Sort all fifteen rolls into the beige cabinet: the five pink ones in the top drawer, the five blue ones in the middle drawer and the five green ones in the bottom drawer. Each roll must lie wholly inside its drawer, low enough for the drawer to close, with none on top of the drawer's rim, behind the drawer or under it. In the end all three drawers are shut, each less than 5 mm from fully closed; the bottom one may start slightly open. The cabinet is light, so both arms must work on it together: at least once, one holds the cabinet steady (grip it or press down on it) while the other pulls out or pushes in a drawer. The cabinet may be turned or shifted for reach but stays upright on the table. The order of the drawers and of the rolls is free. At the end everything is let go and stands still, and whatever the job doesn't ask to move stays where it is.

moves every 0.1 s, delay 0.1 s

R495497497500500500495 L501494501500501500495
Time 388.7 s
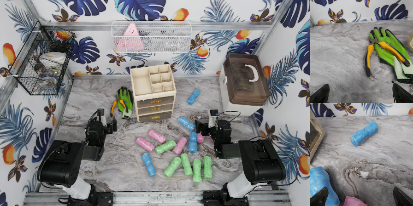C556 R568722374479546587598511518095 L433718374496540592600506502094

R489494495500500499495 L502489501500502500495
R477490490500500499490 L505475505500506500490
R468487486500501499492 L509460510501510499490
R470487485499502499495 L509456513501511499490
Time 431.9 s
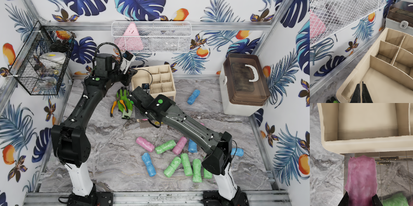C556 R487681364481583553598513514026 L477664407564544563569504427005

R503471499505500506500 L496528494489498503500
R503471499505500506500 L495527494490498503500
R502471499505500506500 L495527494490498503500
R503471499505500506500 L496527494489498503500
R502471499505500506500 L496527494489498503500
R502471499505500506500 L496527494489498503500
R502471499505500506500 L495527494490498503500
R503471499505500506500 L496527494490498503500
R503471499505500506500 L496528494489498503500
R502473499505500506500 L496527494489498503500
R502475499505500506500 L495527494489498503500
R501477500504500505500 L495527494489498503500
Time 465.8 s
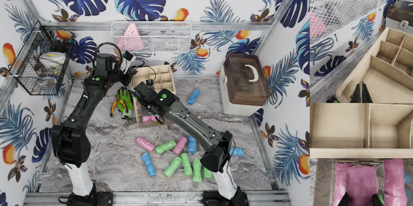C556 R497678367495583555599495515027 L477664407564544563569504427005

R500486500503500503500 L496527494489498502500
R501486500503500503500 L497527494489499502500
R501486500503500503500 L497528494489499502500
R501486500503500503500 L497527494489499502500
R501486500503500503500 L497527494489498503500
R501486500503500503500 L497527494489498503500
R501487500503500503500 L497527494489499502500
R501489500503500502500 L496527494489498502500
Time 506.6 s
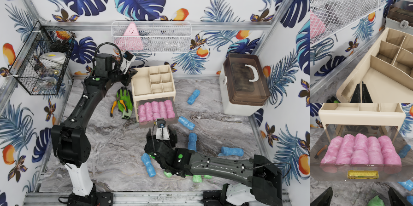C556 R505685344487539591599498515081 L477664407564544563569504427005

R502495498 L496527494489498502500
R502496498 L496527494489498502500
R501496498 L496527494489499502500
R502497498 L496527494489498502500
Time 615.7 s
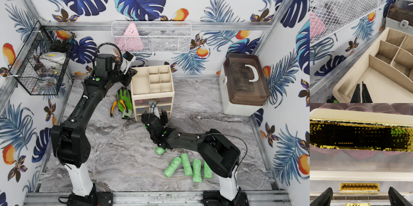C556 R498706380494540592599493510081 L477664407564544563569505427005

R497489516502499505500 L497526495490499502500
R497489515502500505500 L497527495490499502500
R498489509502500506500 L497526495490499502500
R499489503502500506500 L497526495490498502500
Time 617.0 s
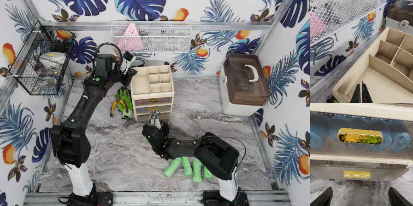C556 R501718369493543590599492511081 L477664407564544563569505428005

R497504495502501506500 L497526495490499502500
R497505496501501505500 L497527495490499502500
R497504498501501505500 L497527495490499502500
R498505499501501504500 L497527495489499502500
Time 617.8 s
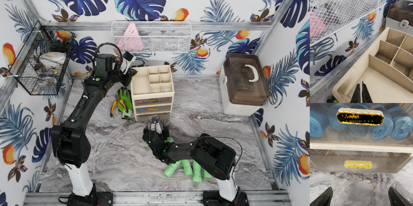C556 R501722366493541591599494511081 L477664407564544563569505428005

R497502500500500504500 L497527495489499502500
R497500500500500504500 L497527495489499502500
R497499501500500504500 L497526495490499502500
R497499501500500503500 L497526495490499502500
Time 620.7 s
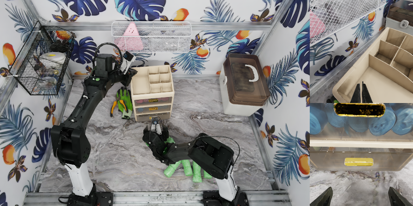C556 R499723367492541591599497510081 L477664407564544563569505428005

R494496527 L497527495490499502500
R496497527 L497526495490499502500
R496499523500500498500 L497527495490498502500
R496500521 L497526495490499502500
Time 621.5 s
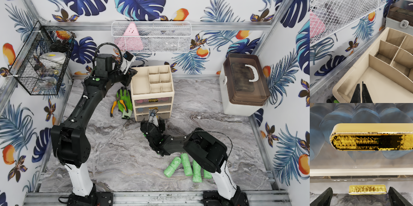C556 R496723378492541591600500509081 L477664407564544563569505428005

R502499507 L497527495489499502500
R502499506 L497526495490499502500
R502499506500500497495 L497526495490499502500
R502499506500500498495 L497526495490499502500
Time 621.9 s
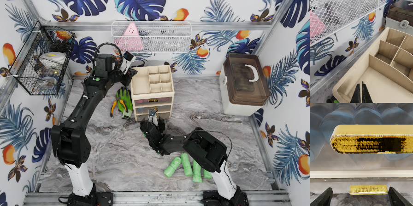C556 R496723378491541591600500510080 L477664407564544563569505428005

R502499506500500498490 L497526495490499502500
R503499506500500498490 L497526495490499502500
R502499506500500498490 L497526495489499502500
R503499506500500498490 L497526495490499502500
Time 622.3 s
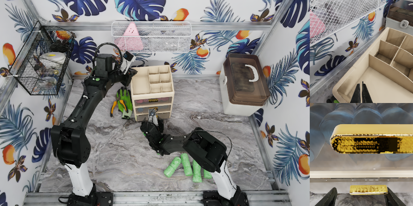C556 R496723378492541591600500509066 L477664407564544563569505428005

R502499506500500498490 L497526495490499502500
R500499505500500498490 L497526495490499502500
R499498504500499498490 L497527495489499502500
R498498504500499499490 L497526495490499502500
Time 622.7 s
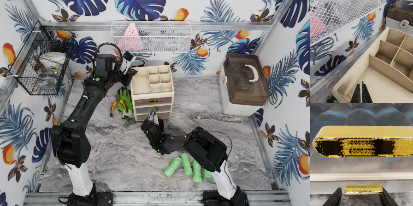C556 R497723379493541591600499508053 L477664407564544563569505428005

R497498504499498499490 L497526495490499502500
R496498503499498499490 L497526495490499502500
R495498503499498499495 L497526495490498502500
R495498503499498499495 L497527495490499502500
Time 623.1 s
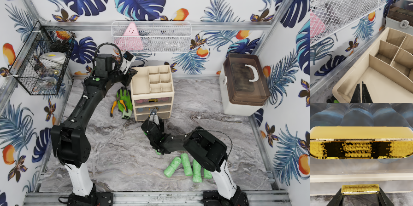C556 R498723379494541591600498507047 L477664407564544563569505428005

R496498497500498499495 L497527495489499502500
R497498491500498499505 L497526495489499502500
R498498476 L497526495490499502500
R499498461 L497526495490499502500
R500498464 L497527495489499502500
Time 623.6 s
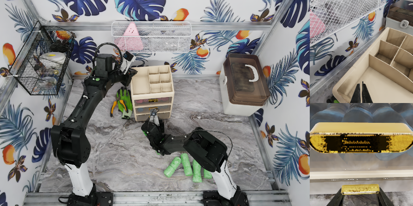C556 R499723375494540592600498507047 L477664407564544563569505428005

R500498462 L497526495490499502500
R500498460 L497526495490499502500
R501497453498497499500 L497527495490499502500
R501497452498498499500 L497527495489499502500
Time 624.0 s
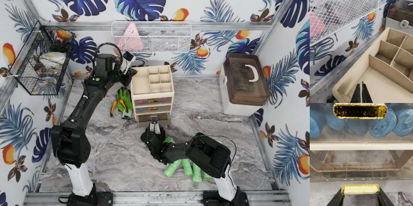C556 R500723364495539592600498507047 L477664407564544563569505428005

R500497455498498499500 L497526495490499502500
R500496457 L497526495490499502500
R500496464499497499500 L497526495490499502500
R500496470499497499500 L497527495490499502500
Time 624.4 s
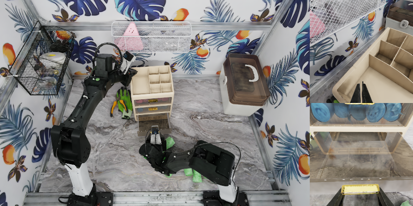C556 R501723351495539592600498506047 L477664407564544563569505427005

R499496481499497499500 L497526495490499502500
R498496488498497499500 L497526495490499502500
R498495491498497499500 L497526496490499502500
R498495491498497499500 L497526495490499502500
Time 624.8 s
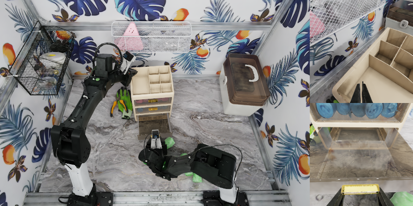C556 R501723349495539592600498506047 L477664407564544563569504427005

R498495491498497499535 L497526495490499502500
R498496491498497499535 L497526496490499502500
R499495493499498499520 L497526496490499502500
R503494499 L497526495490499502500
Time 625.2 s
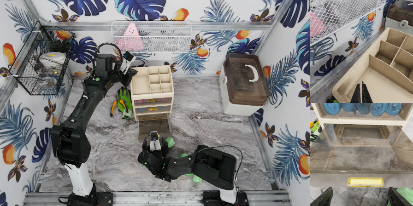C556 R499723346492540591599498510081 L477664407564544563569504427005

R505496502 L497526496490498502500
R504496502 L497526496490499502500
R505493497 L497526495490499502500
R505491492 L497526495490499502500
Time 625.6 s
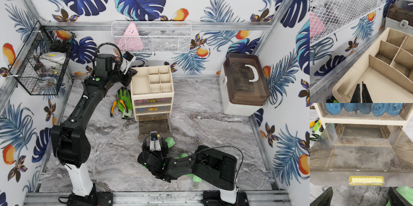C556 R499723346492541591599497510081 L477664407564544563569504427005

R506490489498503500495 L497526495490499502500
R508489489495506500495 L497526495490499502500
R511489491492511499490 L497526495490499502500
R511488493490513499490 L497526495490499502500
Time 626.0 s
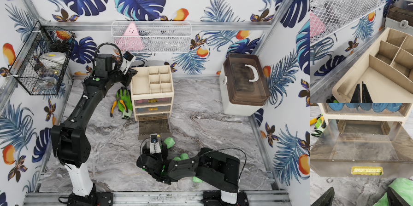C556 R499722341494546589600498508073 L477664407564544563569504427005

R513489492487516499490 L497526495490499502500
R517493490485517498495 L497526495490499502500
R519497489482518498500 L497526495490499502500
R521503489480518497500 L497526495490499502500
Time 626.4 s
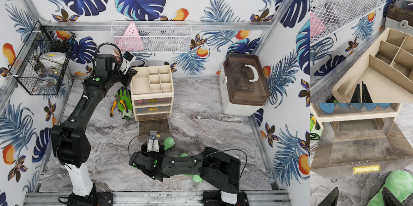C556 R498717340503556583600503494064 L477664407564544563569504427005

R523508488478519496500 L497526496490499502500
R525511487477519496500 L497526495490499502500
R528510484477520497500 L497526495490499502500
R531506482478521498500 L497526496490499502500
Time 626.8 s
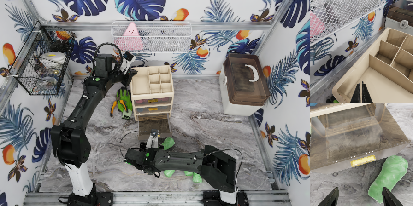C556 R499717336512571569597505477064 L477664407564544563569504427005

R533503475479522498500 L497526496490499502500
R535500470480522499500 L497526496490499502500
R539498464482521499500 L497526496490499502500
R541494460483521500500 L497526496490498502500
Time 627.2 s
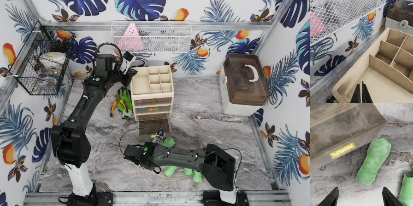C556 R505718329522583551591502458064 L477664407564544563569504427005

R537489464487518501500 L497526496490498502500
R536487465489516501500 L497526495490499502500
R533490467491513500500 L497526495490499502500
R532492470492511499500 L497526495490499502500
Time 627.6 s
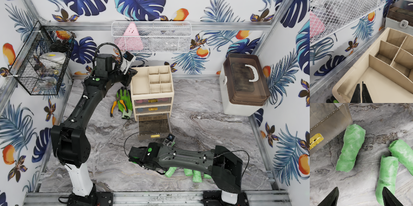C556 R511715320523589540584503445064 L477664407564544563569504427005

R529493475493509498500 L497526495490499502500
R524493483495507497500 L497526495490499502500
R522498487495506497500 L497526495490499502500
R521501489496505496500 L497526495490499502500
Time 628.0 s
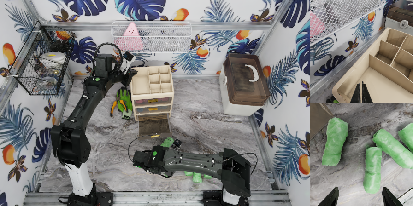C556 R516714314523591533579502438064 L477664407564544563569504427005

R520503490496505496500 L497526495490499502500
R516502494497503497500 L497526495490499502500
R514503496498502497500 L497526495490499502500
R512504498 L497526495490499502500
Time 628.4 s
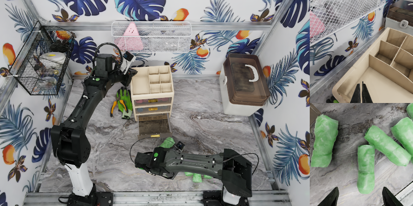C556 R519717311525592529576500435064 L477664407564544563569504427005

R510504500 L497526495490499502500
R510502500 L497526496490499502500
R510500501 L497526495490499502500
R510498500 L497526495490499502500
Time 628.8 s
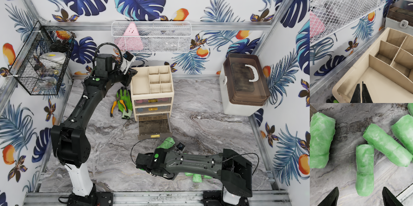C556 R519718311525592529576500435064 L477664407564544563569504427005

R510497500499500497500 L497526495490499502500
R510497500499500497500 L497526495490499502500
R511497500499500497500 L497526495490499502500
R511497500499500497500 L497526495490499502500
R511497500499500496500 L497526495490499502500
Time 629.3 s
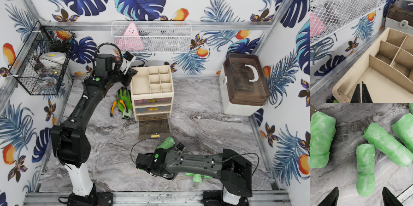C556 R518718311524593529576500435064 L477664407564544563569504427005

R511496501500500496500 L497526496490499502500
R511496501500500496500 L497526495490499502500
R511496501500500496500 L497526495490499502500
R511496501500500496500 L497526496490499502500
R511496501500500496500 L497526496490499502500
R511496501500500496500 L497526495490499502500
R510496500500500497500 L497526496490499502500
R508497500 L497526496490499502500
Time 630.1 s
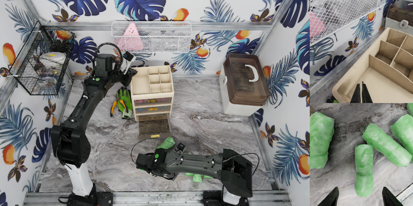C556 R520718311526592529576499435064 L477664407564544563569504427005

R505498501 L497526496490498502500
R503500501 L497526496490498502500
R503500502 L497526495490499502500
R503500502 L497526495490499502500
R502500502 L497526495490499502500
R502500502 L497526495490499502500
R502500502 L497526495490499502500
R502500502 L497526495490499502500
R502500502 L497526495490499502500
R503505503 L497526495490499502500
R504511505 L497526495490499502500
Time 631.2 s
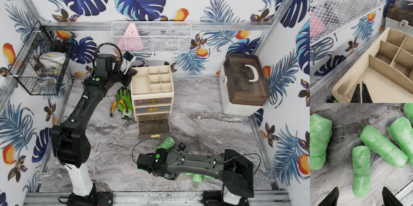C556 R521718310527592529576498435064 L477664407564544563569504427005

R504522507 L497526495490499502500
R501530509 L497526495490499502500
R497533509 L497526495490499502500
R494533508 L497526495490499502500
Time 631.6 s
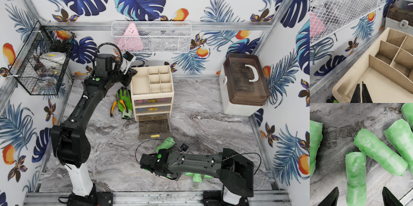C556 R525724311529592528575496434064 L477664407564544563569504427005

R492530507 L497526495490499502500
R492527506 L497526495490499502500
R492522506 L497526495490499502500
R493519505 L497526495490499502500
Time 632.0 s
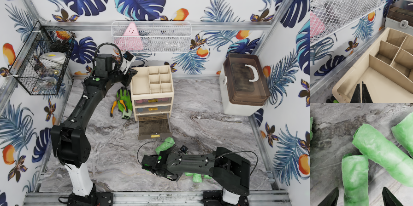C556 R524731312528592528575497434064 L477664407564544563569504427005

R494514504 L497526496490499502500
R496511504 L497526496490499502500
R496509503500499500495 L497526495490499502500
R497508503500499499495 L497526495490499502500
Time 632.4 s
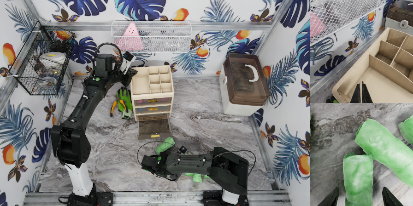C556 R524733313526592529576499435062 L477664407564544563569504427005

R498508502500499499490 L497526495490499502500
R498508502500499499490 L497526496490499502500
R498508502500499499490 L497526496490499502500
R498508502500499499490 L497526496490499502500
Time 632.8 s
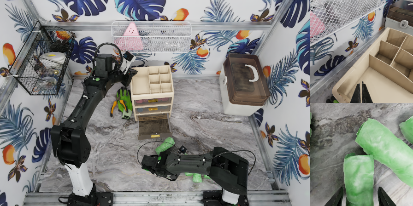C556 R524733313526592529576499435048 L477664407564544563569504427005

R498508502500499499490 L497526495490499502500
R498507502500499499490 L497526496490499502500
R498507502500500499490 L497526496490498502500
R499506502500500499490 L497526496490499502500
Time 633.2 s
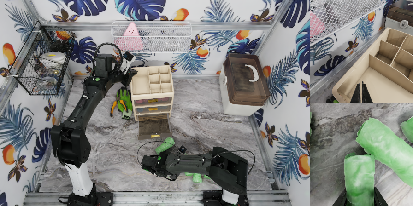C556 R523733313526592529576498435033 L477664407564544563569504427005

R499505502500500499490 L497526495490499502500
R499505502500500499490 L497526495490499502500
R499505501500500499490 L497526495490499502500
R499505501500500499490 L497526495490499502500
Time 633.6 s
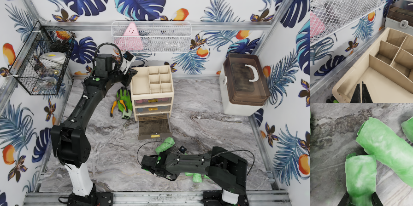C556 R523734313527592529576498435026 L477664407564544563569504427005

R499504501500500499495 L497526495490499502500
R499504502500500499495 L497526495490499502500
R499499502500500499495 L497526496490499502500
R499493501500500499505 L497526496490499502500
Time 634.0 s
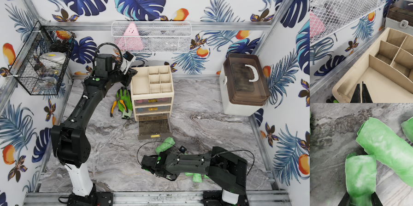C556 R524734313527592529576498435026 L477664407564544563569504427005

R496485505501497499500 L497526495490499502500
R493478508502495500500 L497526495490499502500
R482467519504489501500 L497526495490499502500
R474459529507485502500 L497526496490499502500
R466452540509480502500 L497526496490499502500
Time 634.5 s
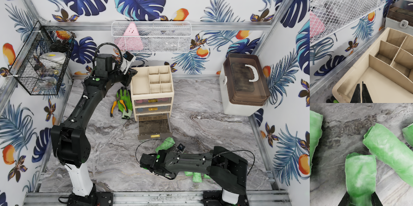C556 R520728316525592531580499440026 L477664407564544563569504427005

R464450546510477502500 L497526496490499502500
R467457544509477501500 L497526495490499502500
R471465541509478500500 L497526496490498502500
R473473537508479500500 L497526496490498502500
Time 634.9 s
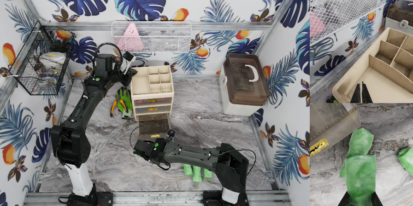C556 R510715329514590542590506457026 L477664407564544563569504427005

R470477538508480501500 L497526495490499502500
R466479541509480503500 L497526495490499502500
R463481543509481504500 L497526495490499502500
R461483544509481504500 L497526495490499502500
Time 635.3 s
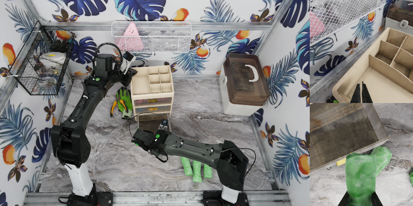C556 R504710339506587548596508474026 L477664407564544563569504427005

R459483545509481505500 L497526495490499502500
R457484545509481507500 L497526495490499502500
R458486542509482508500 L497526495490499502500
R459487538508483509500 L497526495490499502500
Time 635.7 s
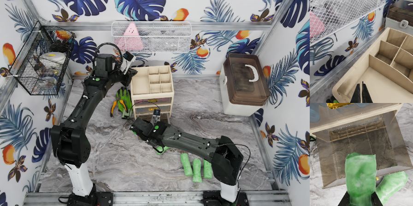C556 R497707351498585553599509490026 L477664407564544563569504427005

R461488533507484509500 L497526495490499502500
R463488528506486509500 L497526495490499502500
R467491524505489509500 L497526495490499502500
R470494521504491509500 L497526495490499502500
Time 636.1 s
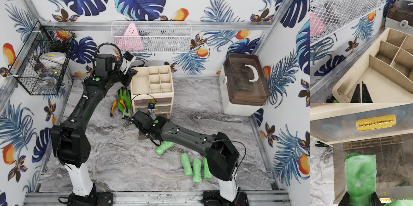C556 R491707359490583555599511501026 L477664407564544563569504427005

R473496518504493509500 L497526495490499502500
R475495517504494509500 L497526495490499502500
R477495514504495509500 L497526495490499502500
R478496512504496509500 L497526495490499502500
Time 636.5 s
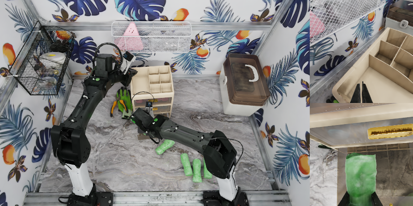C556 R490709361487583555599512505026 L477664407564544563569504427005

R480499511503497508500 L497526495490499502500
R481502509503497507500 L497526495490499502500
R483503508502498506500 L497526496490499502500
R484501507502498506500 L497526496490499502500
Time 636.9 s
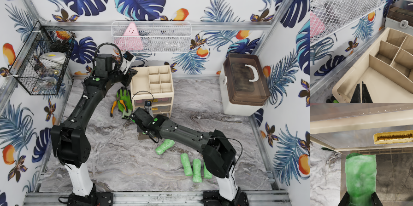C556 R488709362486582556599513506026 L477664407564544563569504427005

R485500507502498506500 L497526495490499502500
R485498507502498507500 L497526496490499502500
R485498506502498507500 L497526496490499502500
R486499506502498506500 L497526496490499502500
